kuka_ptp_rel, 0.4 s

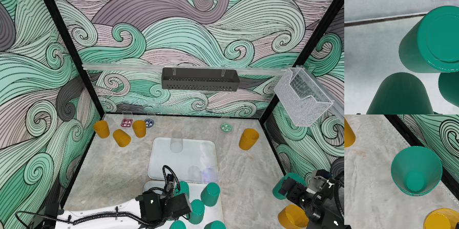R joints -38 44 53 -56 -8 -1, 188 -426 221, 62 -32 -72, -54 -84 -9, 92. L joints -71 78 58 -53 -22 -58, 149 57 127, 44 -14 -89, -19 -98 6, 64. Camera -46 39 852, 69 3 -72, 5 -100 1

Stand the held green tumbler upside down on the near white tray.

R: PTP_REL {A1 0.87, A2 0.24, A3 -2.72, A4 4.07, A5 2.91, A6 0.43}
R: GRIP(92.6)
L: PTP_REL {A1 0.03, A2 0.18, A3 -0.63, A4 0.75, A5 0.14, A6 -0.06}
L: GRIP(23.1)
